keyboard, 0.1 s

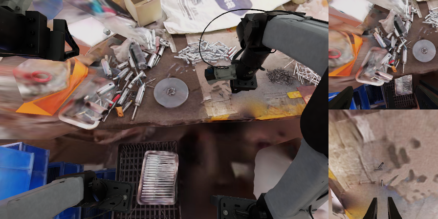R 215 504 301, 1 100 -2, 10 2 99, 16. L -244 244 255, 6 88 47, 99 1 -13, 92. Camera 545, -5 91 41, 100 6 0

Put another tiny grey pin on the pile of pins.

R> a1 f4
